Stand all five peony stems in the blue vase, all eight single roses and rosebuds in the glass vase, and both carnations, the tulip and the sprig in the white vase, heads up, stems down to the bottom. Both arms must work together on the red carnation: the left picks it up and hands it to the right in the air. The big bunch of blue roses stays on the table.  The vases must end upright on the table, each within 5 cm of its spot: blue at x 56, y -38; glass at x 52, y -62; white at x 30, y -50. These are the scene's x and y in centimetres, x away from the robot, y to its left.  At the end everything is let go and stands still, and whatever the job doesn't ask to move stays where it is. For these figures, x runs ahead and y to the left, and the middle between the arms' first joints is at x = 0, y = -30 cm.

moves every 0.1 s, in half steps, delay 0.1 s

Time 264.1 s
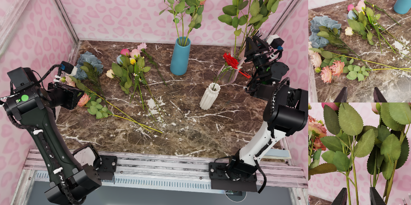C563 R605647405471471591594511533032 L433651341526573563591503458036

R501440460515496493500
R499440464515498493500
R496442468515498493500
R496440468515498493500
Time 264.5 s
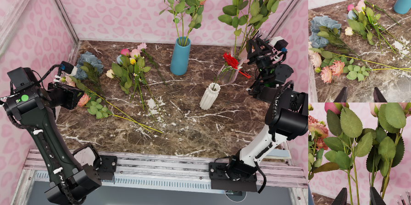C563 R607647401470473592593511534032 L433651341526573563591503458036

R498438468517498493500
R499440466517498493500
R500440468517498493500
R496442472517498493500
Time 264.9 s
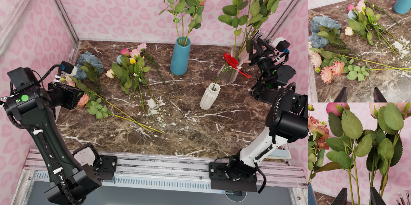C563 R608646399470474592593511534032 L433651341526573563591503458036

R492442477517498493500
R490442479517500493500
R492444481517500493500
R492442481519500492500
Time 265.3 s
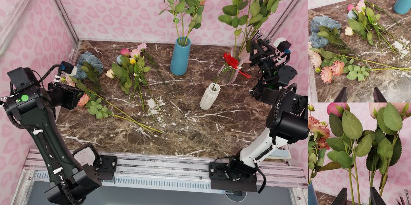C563 R608645398469474592593511534032 L433651341526573563591503458036

R495448482518500495500
R495462488514500495500
R498476494510500497500
R500486498506500498500
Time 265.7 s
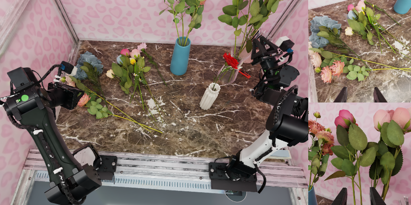C563 R607640396469469590593507535032 L433651341526573563591503458036

R502490500
R502494502
R502496502
hold
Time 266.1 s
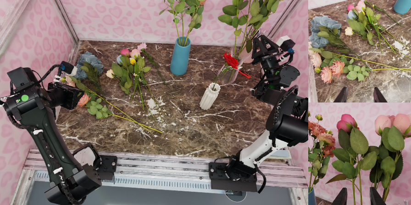C563 R607638396468468589593505535032 L433651341526573563591503458036

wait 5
R500504502
R500504502
hold
hold
hold
R500504502
R500504502
L515508517496498500505
L531518536492496503505
L542528555488494503506
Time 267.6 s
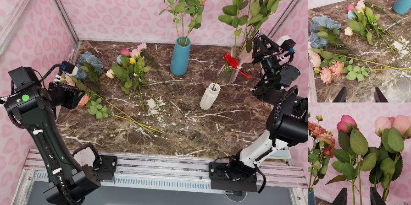C563 R607638396468468589594505535032 L436652342529574561589502455041

L535534565484484505500
L526536576485476507500
L524536580485472509500
L524534580489472509500
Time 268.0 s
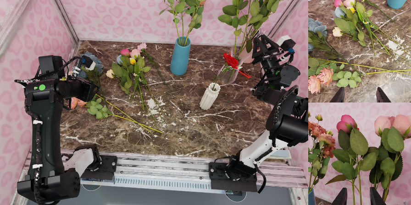C563 R607638396468468589594505535032 L445657350529580553588499453044

L526530580491472511500
L530522580493474511507
L533518584495476508507
L535512586497478508500
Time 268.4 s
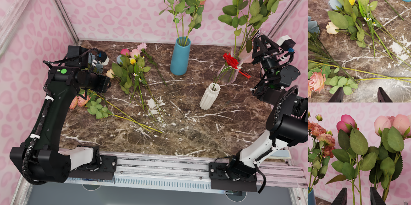C563 R607638396468468589594505535032 L453666360522587544591498459048

L537514583497480508500
L540514581495482508500
L540516579493482509500
L542518577493482509507
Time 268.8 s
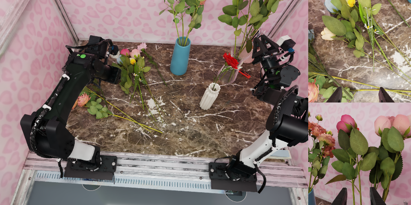C563 R607638396468468589594505535032 L460671372516591539593499463050

L542522573491484509507
L543524569489484509500
L541530565487486509500
L539534561485486509500
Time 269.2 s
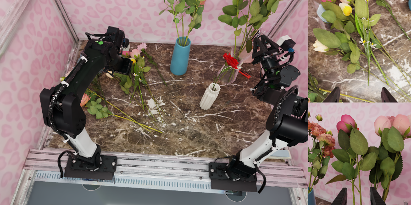C563 R607638396468468589594505535032 L471676386512593533595499468056

L538538555485486511500
L534548552485488511505
L532556546485488511505
L525562542487490509500
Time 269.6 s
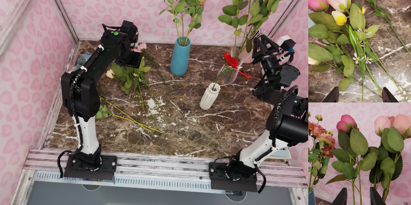C563 R607638396468468589594505535032 L479683396509596527596499471061

L512546527491490509500
L505544518495492508500
L501540514496494506500
L504542520498496506500
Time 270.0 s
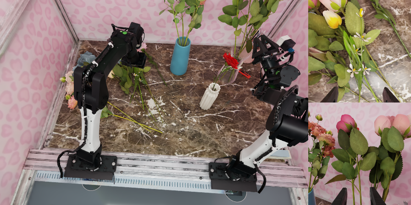C563 R607638396468468589594505535032 L481690400507597523596499473061

L504544522500496506500
L504540522500496506500
L503526518502496504500
L501524516502498504500
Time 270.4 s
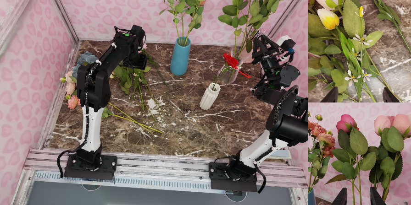C563 R607638396468468589594505535032 L482695401506597522597500474061

L501524516
L501528514
L501532514500498506500
L501534512500498506500
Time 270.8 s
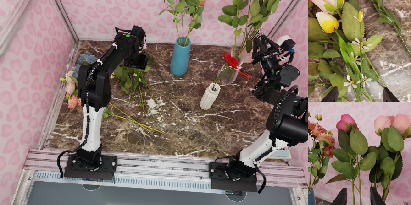C563 R607638396468468589594505535032 L482696403507597523597499474061

L499530510500498506500
L498524506500498506500
L496522502498498506500
L496522500498498506500
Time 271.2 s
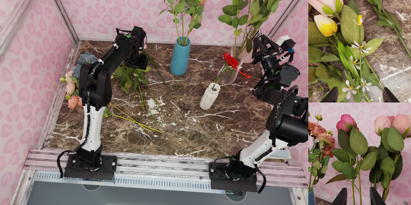C563 R607638396468468589594505535032 L483697404507597524597499474061

L496522500496498506500
L496522500496498506500
L496520498496498506500
L498510498
hold
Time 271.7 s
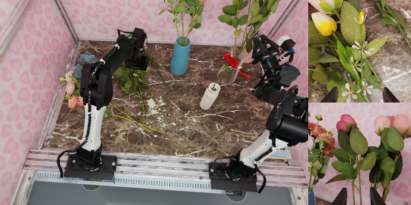C563 R607638396468468589594505535032 L482701404505597523597501474061

hold
hold
hold
L500510504
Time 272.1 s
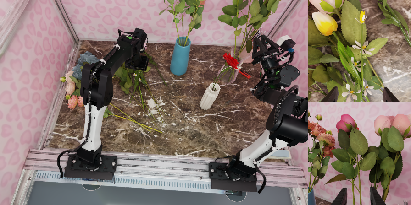C563 R607638396468468589594505535032 L482701404504597523597502475061

L501522508
L503536514
L503544518
L503544518
L501532514
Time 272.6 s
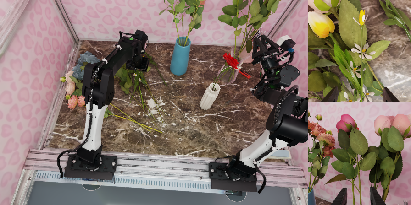C563 R607638396468468589594505535032 L483705405504597522597502475061

L501526512
L501522512
L501526512
L499530510
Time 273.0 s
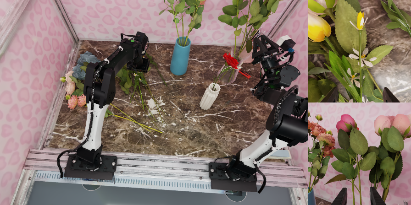C563 R607638396468468589594505535032 L483708407504597523597502475061

L498524506
L496522506
L496524506
L496522506
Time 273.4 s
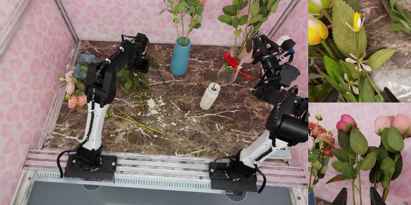C563 R607638396468468589594505535032 L484710408504597523597502475061

L498520502
L498516500
L496514500
L496512500
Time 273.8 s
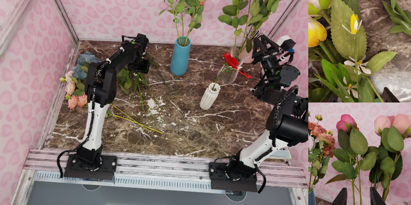C563 R607638396468468589594505535032 L484711408504597523597502475061

L496512500
L496512500
L498510498
L500506498
L500504498
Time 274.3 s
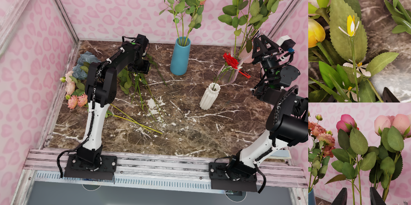C563 R607638396468468589594505535032 L484712408504597523597502475061

hold
hold
hold
hold
L500498500500500500460
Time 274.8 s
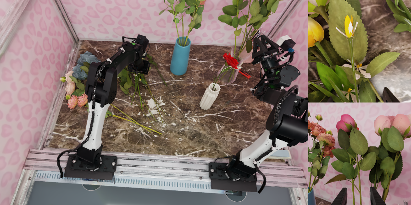C563 R607638396468468589594505535032 L484713408504597523597502475061

L500498500500500500460
L500498500500500500460
L500498500500500500460
L500498500500500500460
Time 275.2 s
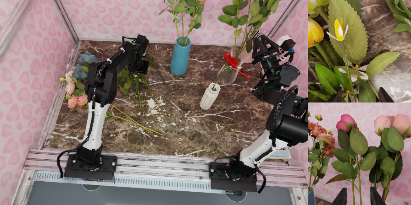C563 R607638396468468589594505535032 L484713408504597523597502475050

L500486498504502500490
L500474496506502500490
L498452494510504497490
L497426492514506495490
L498396494519508492490
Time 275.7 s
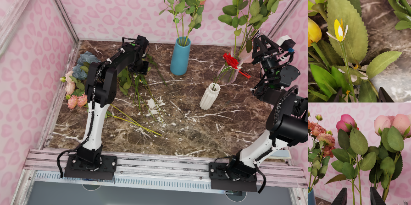C563 R607638396468468589594505535032 L483713407504597523596502473049

L502370500527510490490
L505348510535514487490
L505338514537518485490
L507338517539522483490
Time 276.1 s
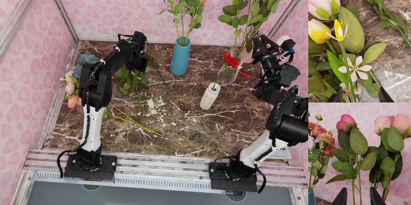C563 R607638396468468589594505535032 L483701406507595530595503468049

L505342518537522481490
L504346520537522481490
L506346520537522483490
L507360517535518483490
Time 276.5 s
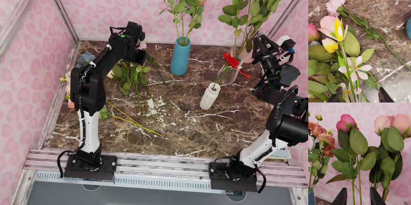C563 R607638396468468589594505535032 L484685407517590540591501459049

L507374511531514486490
L505402508523510488490
L503418508519506490490
L500430506517504491490
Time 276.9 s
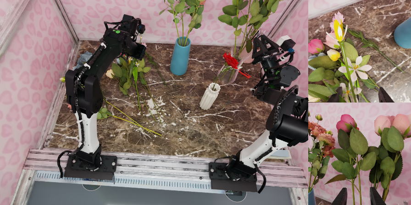C563 R607638396468468589594505535032 L485676409523586545588501453049

L498436504515502493490
L498436504515500493490
L498438504515500493490
L498440504513500493490
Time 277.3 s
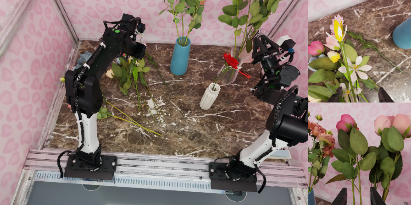C563 R607638396468468589594505535032 L485674409524585547588501453049

L500452504511500493490
L500474504506500496490
hold
L502512502
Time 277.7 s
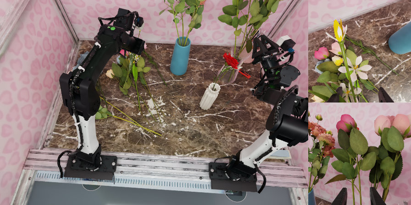C563 R607638396468468589594505535032 L485666409527581552588501453049

L502512502
L502512502
L502512502
L502512502
L500512502
L500512502
L500512502
L500510502
L500510502
L500506502
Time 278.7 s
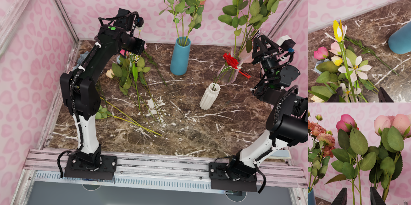C563 R607638396468468589594505535032 L485667409527582551588501452049

hold
hold
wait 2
R487490483492498497500 L519484486510502497490
R475480466485496493500 L538470473518502495490
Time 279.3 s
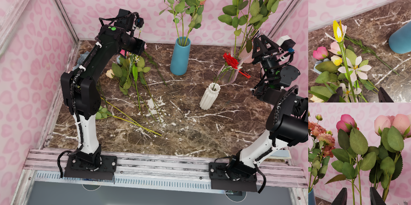C563 R607639396469468589594506535032 L485667409526582551588501452049

R462468445477494488500 L555456460525502490490
R450456430475492484500 L568430451533504487490
R448464428471490482500 L573406454541502483490
R462496451471492488500 L550416472535498485490
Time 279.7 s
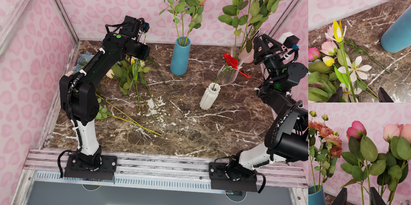C563 R601628387465477591593502537032 L495665402532577556586502448049

R472522456465492491500 L544424474535496485490
R478530456461492491500 L546434470533496485490
R477516440461490487500 L555436460533496485490
R476498444473490488500 L547434464531498486490
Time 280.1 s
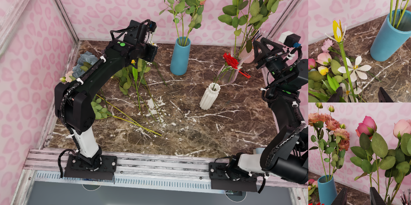C563 R598631381462492592592505538032 L501659398535569564585504448049

R483498441477488486500 L548424466533498483490
R493514438473488486500 L544424467535496483490
R501524430467488487500 L549422460537496481490
R493516438475488488500 L539432465531496484490
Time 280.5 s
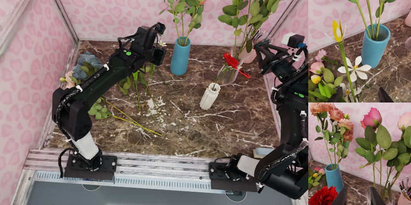C563 R600631373461508592592504539032 L512652391541557571584507446049

R497520432477486488505 L541428465531496482490
R504534427475484488505 L541424465533494481490
R518540420473484486500 L549422456537496481490
R505530433479482490500 L537430461531496484490
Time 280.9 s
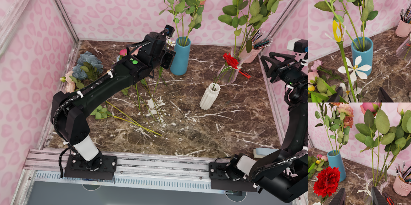C563 R604634365461521590592503540036 L520647386545547576583509446049

R497536438479480494500 L535426463531496482490
R499542438478480496500 L535422463533496481490
R507540433480482496500 L541420457536496479490
R498526444486484497500 L533430459531496482490
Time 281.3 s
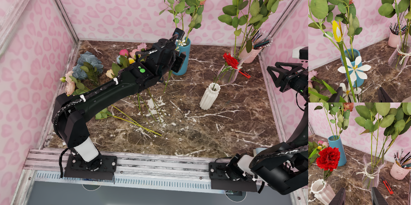C563 R610639357460534585591502542036 L529640381548535580583510445048

R484520451490482501500 L533428459531496482490
R479512460494484500500 L533424461533496481490
R487506463496486500500 L543424455535496481490
R488500469498490502500 L537440461529498486490
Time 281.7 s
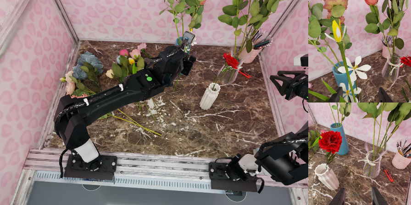C563 R612644350457543580589502546036 L538630373552518583583512445048

R484494479500492504500 L539446465529498486490
R481492485502494504500 L544450467529496486490
R483490489502496506500 L553444460531496486490
R485488493502496506500 L543446463527498486490
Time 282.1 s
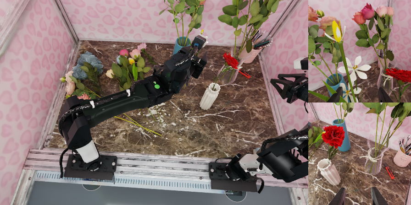C563 R612645349456544578588502548036 L545626368554507584583515446048

R487488493502496506500 L545436464527498484490
R490488495504498506500 L546432468529496482490
R492490497504498504500 L559430465531498480490
R494492498 L548448466525498484490
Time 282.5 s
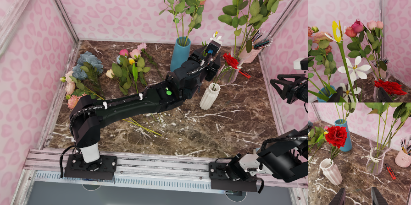C563 R611644348455543578587503549036 L555620363555494583583518447048

R494494498 L544466478517498489490
R496496500 L537474491511496491490
L536476499509496489490
L536486495508498493490
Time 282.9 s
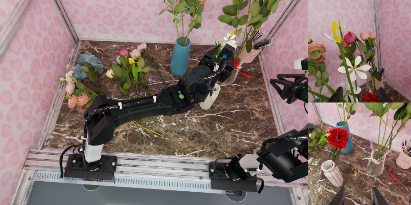C563 R611644348454542578587504550036 L565617361555485582583518448048

L531492492506500496490
L521490488504500496490
L515490491
L513490491
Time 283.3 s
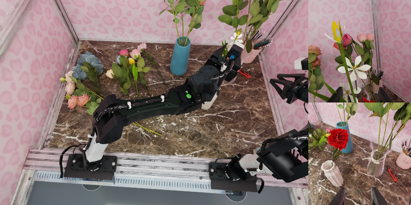C563 R611644348454542578587503550037 L569617361555484582583519448048

L515492493
L519498492
L519500492
L517500493
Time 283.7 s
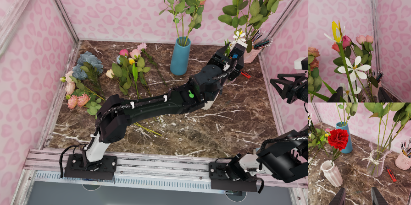C563 R611643348454542578587502550037 L571617362554482582584518448048

L511500491
L505500492
L503498490
L503498490
